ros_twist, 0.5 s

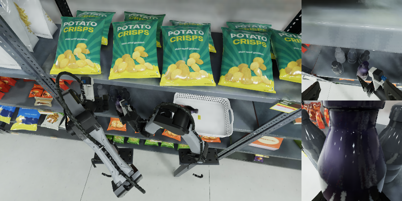R 262 205 62, 73 61 -30, 61 -78 -10, 57. L 191 271 322, 84 -2 -55, -1 -100 2, 93. Camera -182 32 928, 50 0 -86, 1 -100 0

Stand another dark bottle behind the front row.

right_twist: {linear: {x: 0.024, y: 0.067, z: -0.062}, angular: {x: -0.07, y: -0.19, z: 0.12}}
right_gripper: {position: 0.039}
left_twist: {linear: {x: 0.000, y: 0.000, z: 0.000}, angular: {x: 0.00, y: 0.00, z: 0.00}}
left_gripper: {position: 0.093}
